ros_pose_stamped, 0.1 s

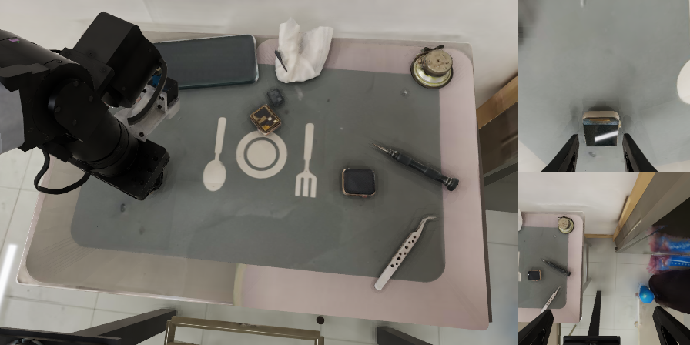R 276 -353 310, 45 2 -89, 2 -100 -1, 95. L 253 205 27, -1 0 -100, -39 -92 0, 44. Camera 130 15 506, 28 6 -96, 8 -100 -4
right_pose: {position: {x: 0.2760, y: -0.3527, z: 0.3102}, orientation: {x: -0.973, y: -0.011, z: -0.232, w: 0.007}}
right_gripper: {position: 0.0946}
left_pose: {position: {x: 0.2534, y: 0.2050, z: 0.0273}, orientation: {x: -0.980, y: 0.198, z: 0.006, w: 0.001}}
left_gripper: {position: 0.0436}

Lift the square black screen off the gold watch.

left_pose: {position: {x: 0.2559, y: 0.2039, z: 0.0243}, orientation: {x: -0.982, y: 0.189, z: 0.002, w: 0.001}}
left_gripper: {position: 0.0432}
